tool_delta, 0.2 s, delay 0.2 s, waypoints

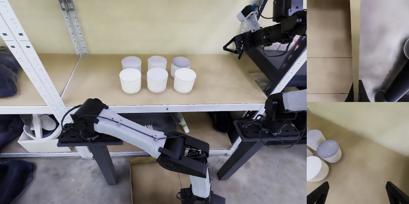R 335 301 621, -46 60 66, 82 0 57, 93. L 179 877 174, -7 100 2, 12 3 -99, 5. Camera 970, 2 72 69, 100 -3 0

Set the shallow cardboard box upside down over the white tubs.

R501500500500500500501 L523511476498508499495
